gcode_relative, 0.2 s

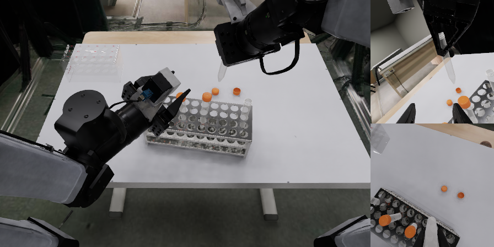R 352 -68 221, 56 24 -79, 37 -93 -2, 15. L 294 31 191, 73 -69 4, -60 -66 -45, 43. Camera -56 14 549, 59 0 -81, 0 -100 0

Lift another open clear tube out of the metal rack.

T1 G91 G1 X-10.5 Y9.5 Z6.4 A2.7 B-2.9 C5.0 S0.0
T2 G91 G1 X1.5 Y-1.8 Z-0.9 A0.0 B-0.1 C-0.4 S43.2
